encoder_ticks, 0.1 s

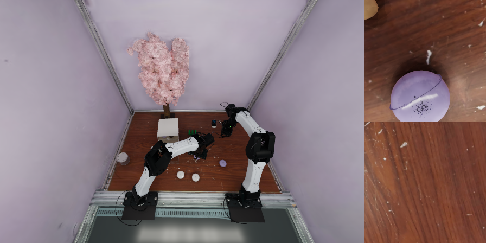R joints 5 118 105 -73 -9 -68, 405 -238 124, 5 16 -99, 96 -29 0, 54. L joints -56 121 97 -57 -6 -36, 261 -48 61, 16 -6 -98, -33 -94 0, 70. Camera -116 50 876, 64 2 -77, 1 -100 -1
2110,3386,3240,1214,1948,1279,54,1409,3428,3147,1399,1984,1640,70

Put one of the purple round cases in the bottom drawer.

2110,3386,3240,1214,1948,1279,53,1415,3448,3124,1438,1983,1653,71
